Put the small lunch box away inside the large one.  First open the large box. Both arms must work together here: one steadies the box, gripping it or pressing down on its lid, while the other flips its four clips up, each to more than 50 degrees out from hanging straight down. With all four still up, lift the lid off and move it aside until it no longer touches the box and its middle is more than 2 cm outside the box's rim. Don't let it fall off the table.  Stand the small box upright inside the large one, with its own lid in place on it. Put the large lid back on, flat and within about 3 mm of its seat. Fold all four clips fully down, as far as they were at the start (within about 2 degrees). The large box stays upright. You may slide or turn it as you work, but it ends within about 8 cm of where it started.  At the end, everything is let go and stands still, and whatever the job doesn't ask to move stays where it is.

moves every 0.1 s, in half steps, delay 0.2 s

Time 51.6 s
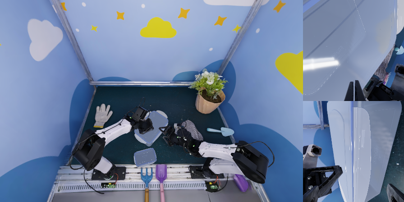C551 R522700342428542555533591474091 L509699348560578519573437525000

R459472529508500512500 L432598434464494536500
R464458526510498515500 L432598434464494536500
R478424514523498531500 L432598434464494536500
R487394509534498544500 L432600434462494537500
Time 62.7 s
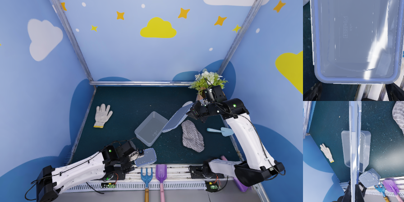C551 R559647346451579536561561449002 L476715300533594511529501404090

R533508492503490505499 L499498496
R522506493503492505499 L499498496
R507504493504492502499 L499498496
R501502494503494501499 L501498494
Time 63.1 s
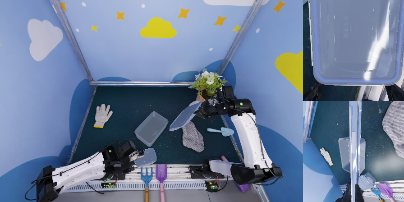C551 R568648348451578538560562450002 L476715300533594511529501404090

R494502492 L501498494
R494502492 L499498496
R494502492 L499498496
R494502492 L501498497
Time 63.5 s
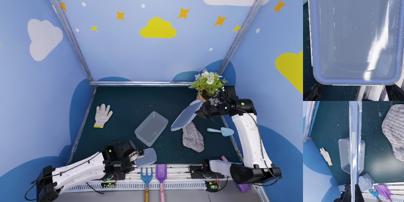C551 R569648349451578538561563452002 L476715300533594511528501404090

R494502492 L499498496
R494502492 L499498496
R494502492 L499498496
R494502492 L499498496
R496502493 L499498496
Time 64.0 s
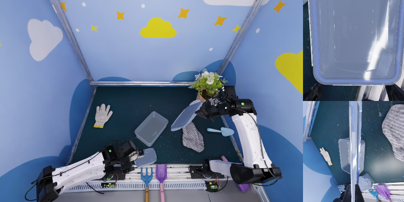C551 R569648349450578538561563452002 L476715300533594510528501404090

R498500497 L501498497
hold
hold
hold
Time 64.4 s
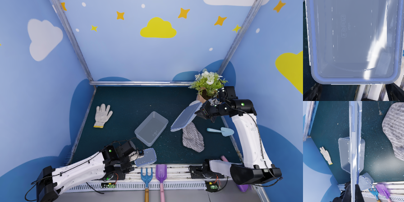C551 R568648348450578538561563452002 L475715300533594509527500404090

hold
hold
hold
L503496501
L503496501
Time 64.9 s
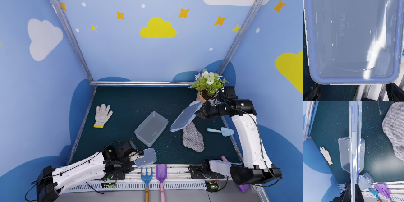C551 R568648348449578537561563452002 L475716299532594509527499404090

L503498501
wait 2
L509496506503498498500
L516494509
L524494515505498497500
L534490518507496493500
L535492517507496493500
L535492517507496493500
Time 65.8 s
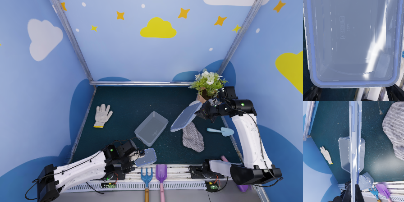C551 R568648348449578538561563452002 L477715300532594508527499404090

L534492518507494496500
L531494518505494497500
L527494516505494497500
L524494515505496497500
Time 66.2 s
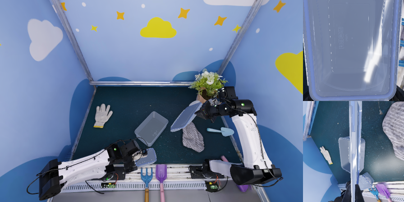C551 R568648348449578538561563452002 L481715300532594507526499403090

L518496509505496497500
L513496508503496498500
L506496506
L502496506
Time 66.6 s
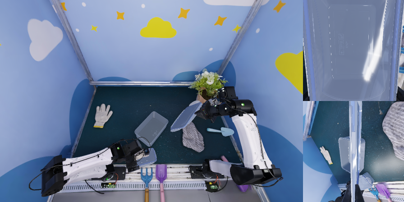C551 R568648348449578538561563452002 L483716301531595507526499403090

L502496506
L502498506
L501500504
L501500504
L501500504
L501500504
L501500504
L501500504
L501500504
L501500504
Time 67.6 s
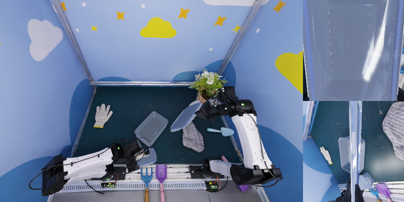C551 R568648348449578538561563452002 L483716301531595507526499404090

hold
hold
hold
hold
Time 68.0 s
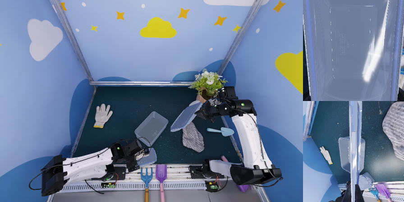C551 R568648348449578538561563452002 L483715301532594508528499404090

hold
hold
hold
hold
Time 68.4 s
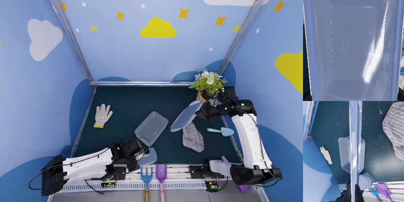C551 R568648348449578538561563452002 L483715302532594509528500404090

hold
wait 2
L499500498498500501460
L499500498498500501460
L499500498498500501460
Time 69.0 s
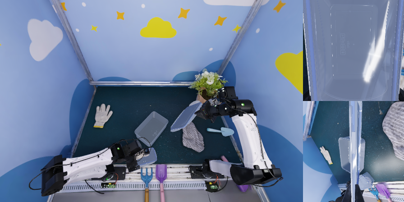C551 R568648348449578538561563452002 L483716302532594509528500404086

L499500498498500501460
L500500500498500501460
L496498501499500503490
L493498500501498504490
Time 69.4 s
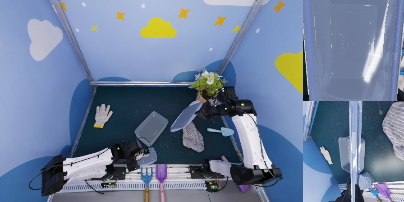C551 R568648348449578538561563452002 L483716302532594509528500404086

L484492491498498508490
L478488481496498512490
L473450477496500515490
L471416478493500514490
L484386487494500509490
L493378490496500505490
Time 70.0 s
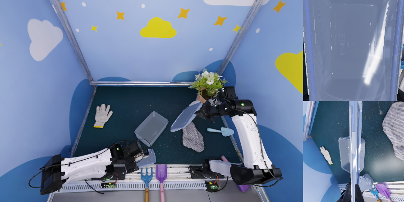C551 R568648348449578538561563452002 L481711299527596507527499404086

L504388499497500502490
L513398508497502499490
L534420554504484495490
L551438596508468490490
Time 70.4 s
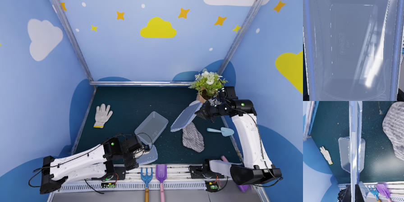C551 R568648348449578538561563452002 L483692299530595508527500404086

L557464625508458490490
L561478639509456489490
L559486643509454492490
L556484643511452491490
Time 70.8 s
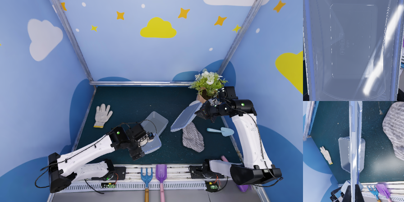C551 R568648348449578538561563452002 L489686313528595513543500410086

L555482644511452491490
L552486643509450492490
L544486627509456492490
L538488612509460492490
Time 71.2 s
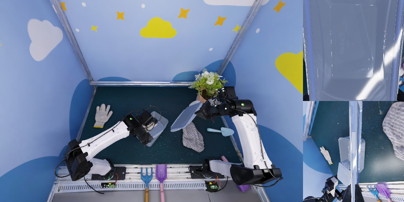C551 R568648348449578538561563452002 L497687336522595520566501425086

L525500570506470494490
L515512541505478497490
L507506517502486496490
L501498509501492497490
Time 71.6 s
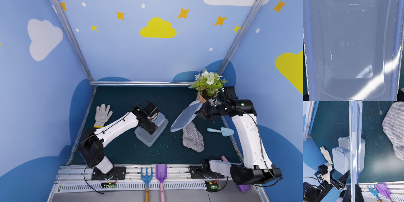C551 R568648348449578538561563452002 L502689347520595524577500436086

L499498506
L501498504
L501498504
L501498504
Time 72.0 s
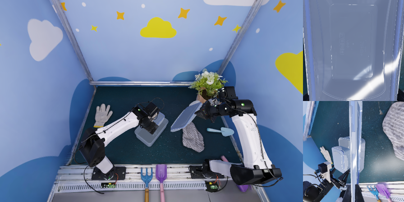C551 R568648348449578538561563452002 L502689347520595525579500438086

L501498504
L501498504
L501498504
L501498504
L501498504
L501498504
L501498504
L501498504
L502498503
L502496503
L501496502
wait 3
L508510509505500497490
L516522516507500493490
L516546516507500493490
L512570511505500497490
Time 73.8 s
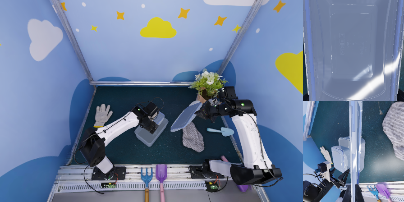C551 R568648348449578538561563452002 L503689349521594527579499439086

L507584507
L507584507
L506580506
L505574504503500498490
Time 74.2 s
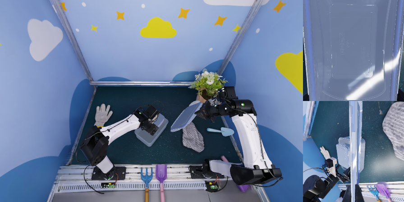C551 R568648348449578538561563452002 L503701349521594526579499439086

L503562501
L500552500502502499490
L499540498
L498532497500502500490
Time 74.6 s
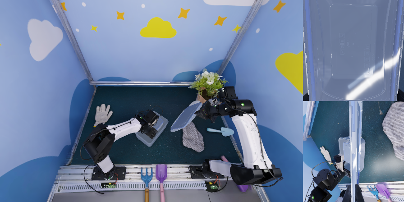C551 R568648348449578538561563452002 L502711348521594526579499439086

L497526495
L497520495
L494516492
L493512490498500504490
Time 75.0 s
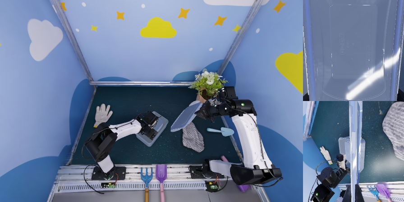C551 R568648348449578538561563452002 L503714349521594526579499439086

L492512491
L493512490
L493510490
L493510490
L492510491
L492510491
L493510490
L494510492
L494510492
L493510490
L493510490
L492510491
L493510493
L494510492
L493510490
L494510492
L492510491
L493510493
L494510492
L493510490
L494510492
L493510493
L494510492
L494510492
L494510492
L492510491498502504514
L491508489498502504505
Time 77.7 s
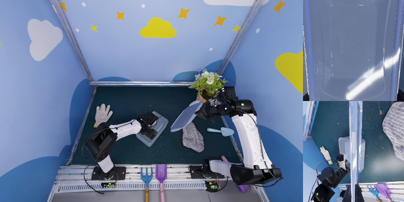C551 R568648348449578538561563452002 L503714349521594526579499439086

L489504488496502505505
L488498486496500505500
L487488484496500505500
L488480486496502505500
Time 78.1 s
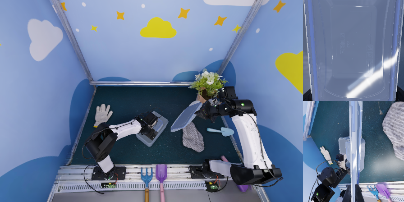C551 R568648348449578538561563452002 L502714348520595526579500439090

L491464489
L492452491499502503500
L491442489
L489436488499500503500
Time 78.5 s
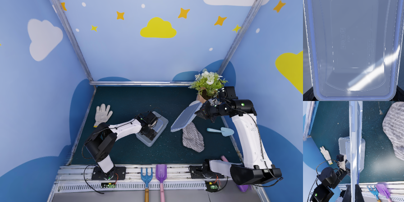C551 R568648348449578538561563452002 L501712347518596523579500439090

L485432481496502505500
L481428479494502506500
L482410476492502506500
L482392473492504503500
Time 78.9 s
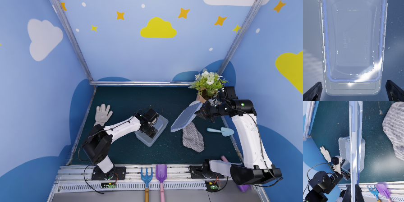C551 R568648348449578538561563452002 L501702347518596523579500439090

L471402486489504502500
L455422494487506502500
L423462508482504502500
L407486516479506502500
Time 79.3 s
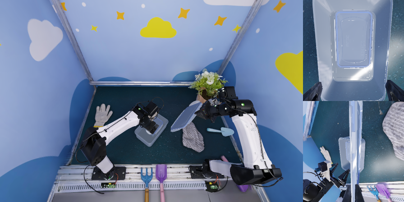C551 R568648348449578538561563452002 L500686349519595523580499440090

R503498505502502499499 L398498520478508500500
R506498508503504498499 L402494522479510494500
R496494512504506495499 L407494526482510491500
R484490516504508492499 L410500526481510489500
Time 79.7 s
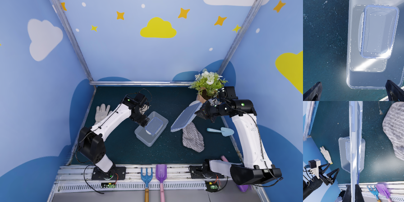C551 R568648348449578538561563452002 L485684356517597518583495444090

R458486513504508492499 L408502528482510488500
R438482512506510494499 L409500529486510486500
R425476514507510500499 L420498524490510485500
R422474516508514502499 L434498520493510486500
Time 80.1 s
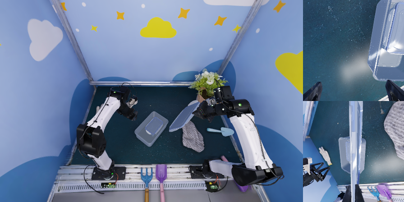C551 R562648348451579537563561453002 L464684365520597512585488449090

R419472523511516505499 L457500512494510487500
R415470528513516508499 L474500508495510489500
R405470534515516512499 L493500500497510492500
R394468539519516514499 L502498496499508496500
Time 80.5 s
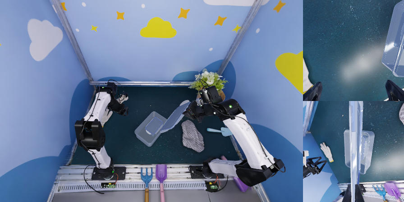C551 R549647346450578538563562454002 L453683371523597512586485451090

R385470540518514517499 L509498492499508496500
R382470542519512518499 L511498491498506494500
R380464546520512523499 L511498491498506494500
R375460547519510526499 L509498489497506495500
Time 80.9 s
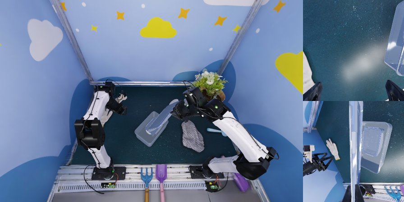C551 R528647348447574540560567456002 L451684372524596512585485450090

R378462552524510532499 L509498489497506495500
R383468556526508536499 L511498491497506495500
R409478555525506534499 L511498491498506494500
R429492552522506529499 L511498491498506494500
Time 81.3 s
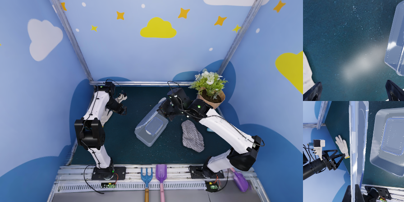C551 R512646351440568543554574460002 L451684372524596512585485450090

R453502541516506521499 L511498491498506494500
R468502531513504513499 L511498491498506494500
R482494519510504508499 L511498491497506495500
R492490510508504504499 L509500492497504495500
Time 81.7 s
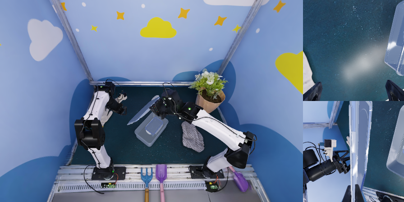C551 R502648357434558548545582464002 L451683372524596512585485449090

R496492508506504501499 L509500492
R496494508506504501499 L507500493
R496494508506504501499 L507500493
R496494508506504501499 L507500493
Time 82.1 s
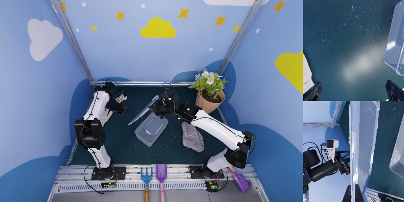C551 R502648357433556548544583465002 L451683372524596512585485449090

R496494508506504501499 L507500493
R496494508506504501499 L507500493
R496494508 L507500493
R497496507 L504500495
R499498506 L502500496
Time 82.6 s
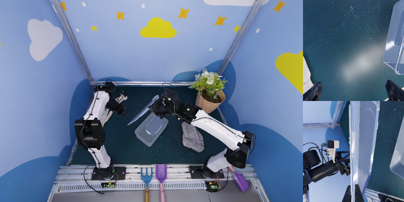C551 R501647357433556550544583466002 L452683371526596511584483448090

hold
hold
hold
hold
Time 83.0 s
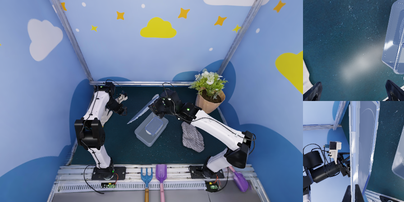C551 R501647358433554551543584467002 L452683371526596510584483448090

R483510514504500507499
R466516525509500513499
R468534524511500517499
R474542519511500517499
R490548507511500517499
R496544501511500517499
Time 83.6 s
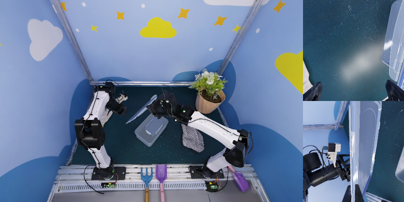C551 R498655361432551552540586468002 L452683371526596510584482448090

R514534488513500516499
R528520477513498516499
R541502468515498519499
R547494462517498522499
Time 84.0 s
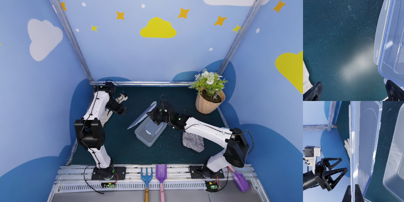C551 R500672359432552552541586468002 L452683371526596510584482448090

R548502463516498521499
R548514463515498519499
R541528468513498516499
R538540470508498512499
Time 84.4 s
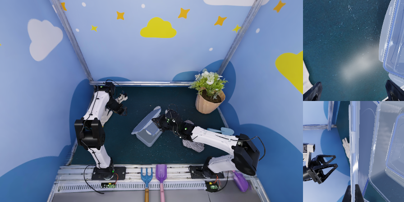C551 R508677353429546554536589472002 L452683371526596510584482448090

R534540475504498507499
R531536477502498503499
R529524478501498502499
R527516480
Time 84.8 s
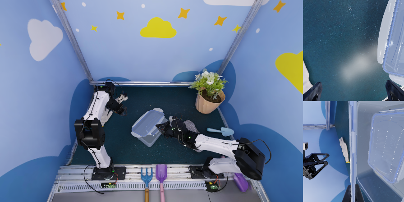C551 R515688347428543555534590473002 L452683371526596510584482448090

R519510485499498498499
R512508492
R507504496
R505504497
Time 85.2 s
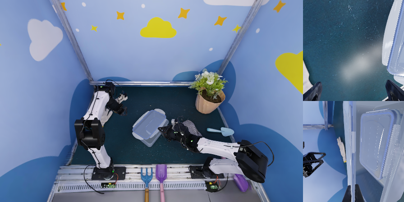C551 R518690345428542555533591474002 L452683371526596510584482448090

R505504497
R505504497
R505504497
R505504497
R505504497
R505504497
R505504497
R505504497
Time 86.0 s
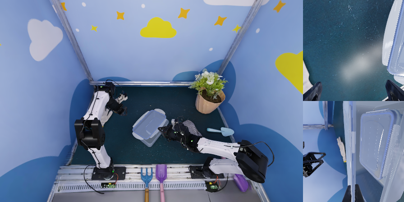C551 R518690345428543555533591473002 L452683371526596510584482448090

R505504497
R505506497
R505504497
R503506498
R503506498
R503506498
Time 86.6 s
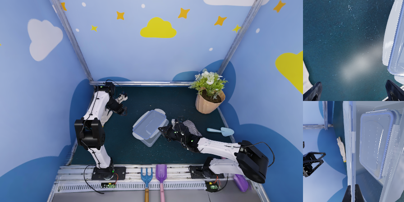C551 R518690345428543555533590473002 L452683371526596510584482448090

R503506498
R503506498
R503506498
R503504498
R502504499
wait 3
R516504487497500495499
R531506477494498492499
R534498475496500493499
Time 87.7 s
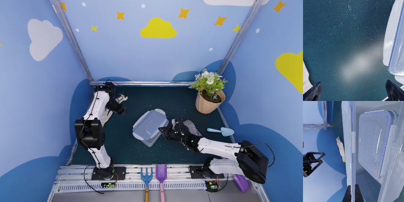C551 R519691344428544554534590473002 L452683371526596510584482448090

R529494478498500497499
R517492486502500503499
R510492493506500508499
R505508497506500508499
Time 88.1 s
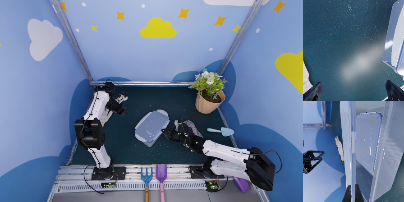C551 R523689341429545554536589473002 L452683371526596510584482448090

R503516501506502508499
R502522499506502508499
R501524502506502508499
R500528500504500507499
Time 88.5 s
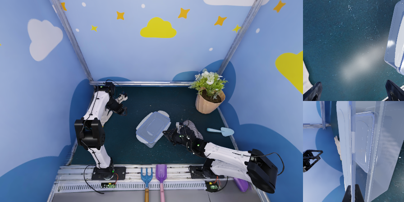C551 R526694339428544554535590473002 L452683371526596510584482448090

R498530501503500505499
R501524504502502503499
R503520505503504501499
R502520499
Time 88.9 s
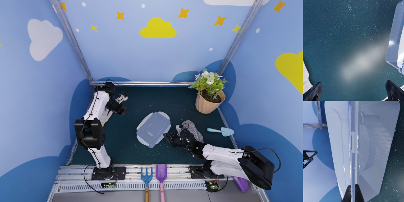C551 R527699338427542554533591474002 L452683371526596510584482448090

R500520493497504495499
R498520489496502493499
R496520486494498494499
R503520493494496494499
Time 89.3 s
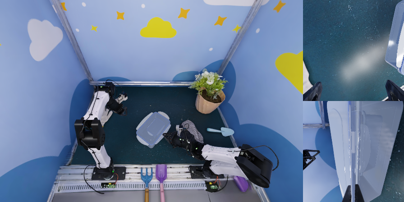C551 R526699338427541555532591475002 L452683371526596510584482448090

R510520501494494494499
R514520507496498493499
R516520509496502493499
R508520502496504493499
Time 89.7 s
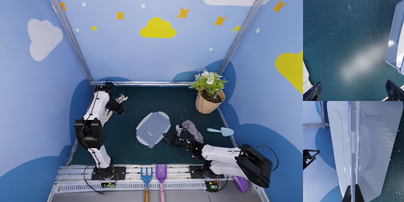C551 R527699339426541554532591475002 L452683371526596510584482448090

R505520497496506493499
R504520495496506493499
R505520497496504493499
R505520497496504493499
